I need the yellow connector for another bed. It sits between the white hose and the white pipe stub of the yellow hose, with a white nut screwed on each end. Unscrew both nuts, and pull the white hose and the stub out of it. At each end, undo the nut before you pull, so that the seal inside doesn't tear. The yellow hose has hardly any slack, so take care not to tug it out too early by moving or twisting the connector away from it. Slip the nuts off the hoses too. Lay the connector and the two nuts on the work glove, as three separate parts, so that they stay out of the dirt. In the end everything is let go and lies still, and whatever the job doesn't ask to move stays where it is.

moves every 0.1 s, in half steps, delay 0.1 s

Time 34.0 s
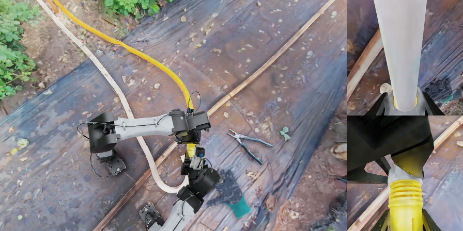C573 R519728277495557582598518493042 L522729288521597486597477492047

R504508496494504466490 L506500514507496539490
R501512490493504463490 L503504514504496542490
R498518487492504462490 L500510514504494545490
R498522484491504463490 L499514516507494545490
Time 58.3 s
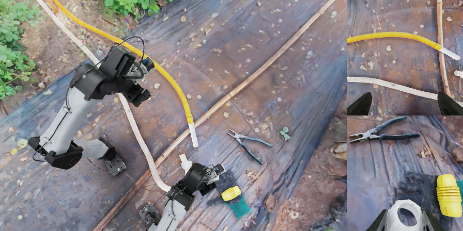C573 R545733251574565520542479412049 L472676330536589528563499422091

R524444498528514482490
R525444497529516481490
R525446494531516479490
R521448495526514481490
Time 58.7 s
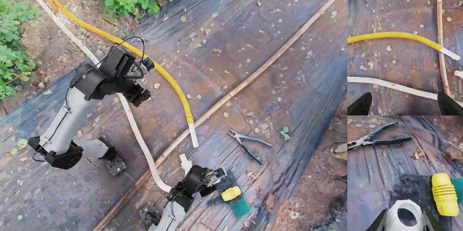C573 R547732249578559519535484408049 L472676330536589528563499422091

R518450498522510485490
R517446505520506488490
R516446510520504488490
R514446511517502488490
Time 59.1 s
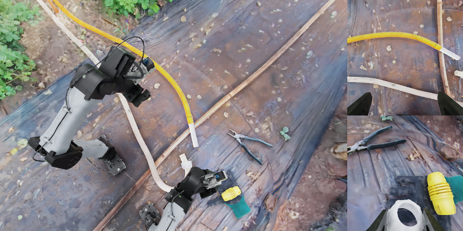C573 R547732248580558517531485406049 L472676330536589528563499422091

R514446511517502488490
R512452511515500490490
R510464510511500491490
R507476510507498496490
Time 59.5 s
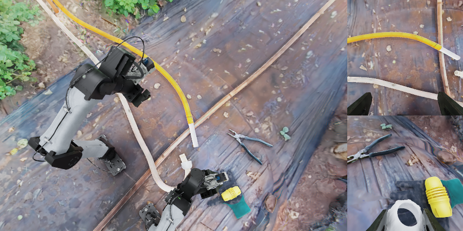C573 R548728248583553520529490405049 L472676330536589528563499422091

R506486508
R503488508
R502490510
R499496507
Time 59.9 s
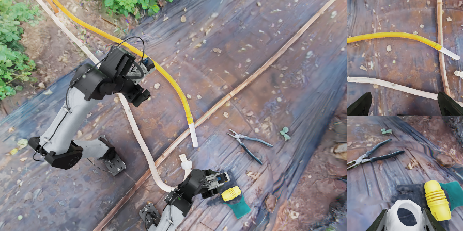C573 R549726248583552520528491405049 L472676330536589528563499422091

R500498506
R499500504
hold
hold
